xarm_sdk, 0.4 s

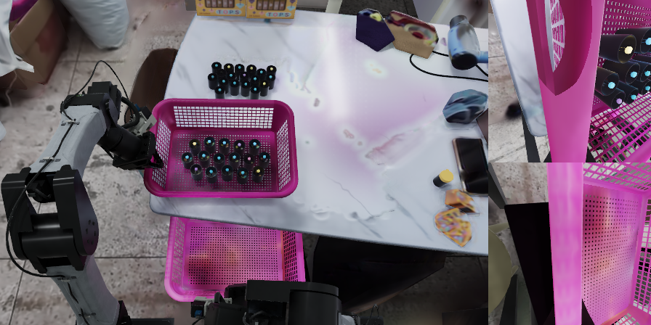R 99 2 -93, 44 29 -85, 89 -4 45, 11. L 374 177 89, -1 -48 -88, -2 -88 48, 12. Camera 4 -6 868, 43 -3 -90, -1 -100 3
right.set_servo_cartesian([98.5, 2.2, -93.5, 152.1, -16.1, 95.9])
right.set_gripper_position(105)
left.set_servo_cartesian([374.3, 176.7, 89.0, 151.4, 0.2, -1.2])
left.set_gripper_position(107)

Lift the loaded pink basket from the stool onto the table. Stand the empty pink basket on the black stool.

right.set_servo_cartesian([106.3, -15.4, -105.8, 151.6, -12.1, 95.2])
right.set_gripper_position(0)
left.set_servo_cartesian([379.0, 169.1, 83.4, 150.9, 1.2, -1.1])
left.set_gripper_position(0)
